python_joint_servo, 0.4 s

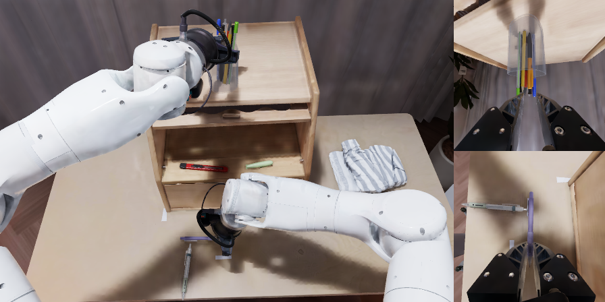R joints -14 -66 -14 -88 46 46 29, 398 42 45, 2 31 -95, 100 1 2, 8. L joints -27 -55 12 -91 54 -20 -40, 637 34 515, 89 -28 -36, 30 95 -1, 19. Camera 9 -3 983, 58 2 -81, 0 -100 -3
right.servo_j([-0.238, -1.159, -0.252, -1.532, 0.799, 0.799, 0.514])
right.gripper.move(0.008)
left.servo_j([-0.478, -0.960, 0.206, -1.592, 0.939, -0.351, -0.695])
left.gripper.move(0.019)

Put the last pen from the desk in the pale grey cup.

right.servo_j([-0.041, -1.079, -0.333, -1.715, 0.769, 0.827, 0.550])
right.gripper.move(0.000)
left.servo_j([-0.549, -0.872, 0.180, -1.741, 0.746, -0.447, -0.834])
left.gripper.move(0.018)
